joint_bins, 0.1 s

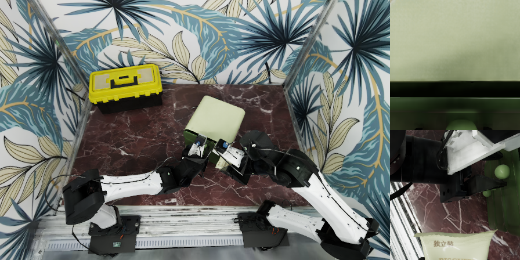R joints 46 55 76 -74 -8 -13, 142 -130 289, 30 53 -80, 88 -48 1, 36. L joints -68 90 52 11 -40 -16, 263 -55 184, 84 -40 -37, -44 -90 -3, 44. Camera -111 -10 962, 50 -2 -86, -3 -100 1

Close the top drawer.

128 128 128 128 128 128 96 129 130 131 127 129 129 127
